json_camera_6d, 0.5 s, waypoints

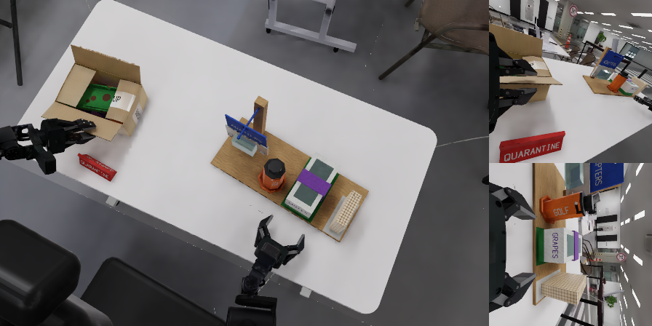R 121 172 1304, 51 -70 50, 85 51 -16, 93. L -431 -91 1304, 80 -21 57, -21 79 58, 24. Camera 1340, 0 -31 -95
{"right": {"position": [0.121, 0.172, 1.304], "rotation": [0.146, -0.507, -0.850, 0.845, 0.510, -0.159], "gripper": 0.093}, "left": {"position": [-0.431, -0.091, 1.304], "rotation": [0.565, 0.579, -0.588, -0.207, 0.789, 0.578], "gripper": 0.024}}

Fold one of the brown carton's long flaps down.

{"right": {"position": [0.121, 0.172, 1.305], "rotation": [0.146, -0.506, -0.850, 0.845, 0.511, -0.159], "gripper": 0.094}, "left": {"position": [-0.426, -0.111, 1.291], "rotation": [0.617, 0.390, -0.683, -0.282, 0.920, 0.271], "gripper": 0.007}}
